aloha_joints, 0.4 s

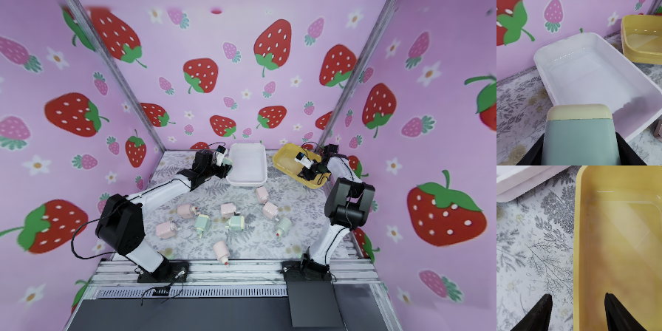R joints -18 113 92 -50 -29 -64, 451 -368 127, 42 37 -83, 75 -66 9, 50. L joints -28 100 72 -4 3 3, 451 61 196, 72 -44 -54, -53 -85 -1, 56. Camera -53 -57 801, 64 0 -77, -1 -100 0
[-0.484, 1.740, 1.250, -0.074, 0.053, 0.060, 0.62, -0.320, 1.978, 1.602, -0.866, -0.508, -1.113, 0.56]

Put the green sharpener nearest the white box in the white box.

[-0.556, 2.080, 1.739, -0.247, 0.121, 0.101, 0.17, -0.321, 1.978, 1.602, -0.866, -0.508, -1.113, 0.56]
